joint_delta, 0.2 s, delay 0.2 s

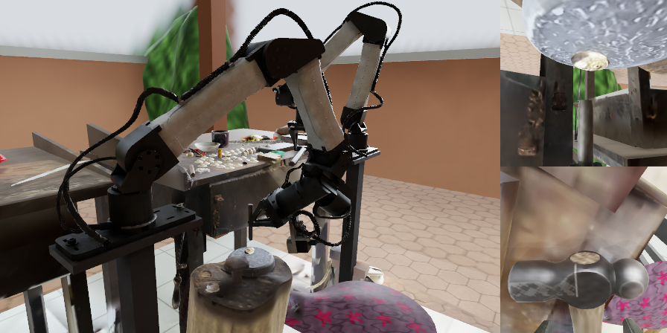R joints 11 78 35 -47 0 80, 183 -363 196, 1 0 -100, -93 -37 -1, 44. L joints -107 146 85 -65 -41 42, 20 89 102, 76 23 -60, -29 96 0, 9. Camera -448 643 407, 64 -73 -23, -75 -66 0

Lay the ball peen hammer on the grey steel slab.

R511516500509503508501 L502534508518498502491
